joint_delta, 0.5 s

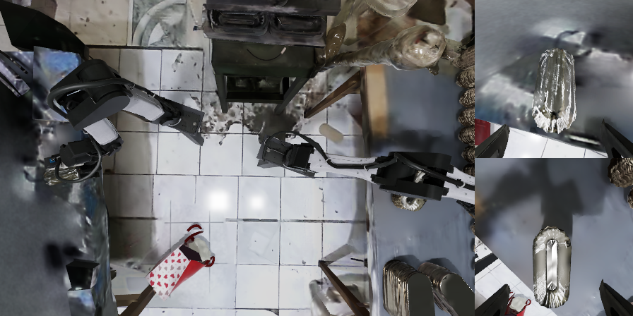R joints -87 127 130 -86 -13 -68, 57 -678 169, 25 -12 -96, -32 -95 3, 91. L joints 143 98 23 38 12 9, -281 479 19, -52 63 -58, 77 63 -1, 91. Camera -122 -42 860, 7 0 -100, 34 -94 3

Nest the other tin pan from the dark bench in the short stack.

R500500500500500500501 L503525523523507492501
